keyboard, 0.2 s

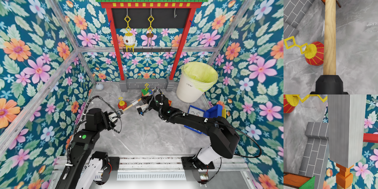R 8 582 424, -68 27 68, -19 -96 20, 11. L -168 588 289, 36 60 71, 55 48 -68, 24. Camera 799, 0 78 62, 100 0 0

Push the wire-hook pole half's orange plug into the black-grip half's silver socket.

R> d1 f1 x11 L> f1 x24
